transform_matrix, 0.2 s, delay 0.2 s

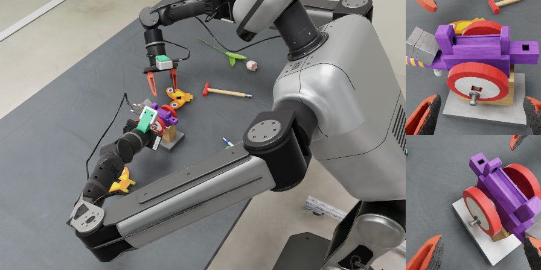R 468 -61 151, -51 50 -70, 62 78 10, 59. L 427 70 124, 19 -86 -46, -97 -10 -22, 60. Camera -115 694 983, 34 -58 -74, -86 -50 0
right matrix: -0.590 0.624 -0.513 0.468 0.383 0.775 0.502 -0.061 0.711 0.100 -0.696 0.151; gripper: 0.059
left matrix: -0.140 -0.971 0.194 0.427 -0.493 -0.102 -0.864 0.070 0.859 -0.217 -0.464 0.124; gripper: 0.060

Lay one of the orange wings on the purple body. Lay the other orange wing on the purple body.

left matrix: -0.374 -0.920 0.116 0.422 -0.604 0.147 -0.783 0.083 0.704 -0.363 -0.611 0.098; gripper: 0.059
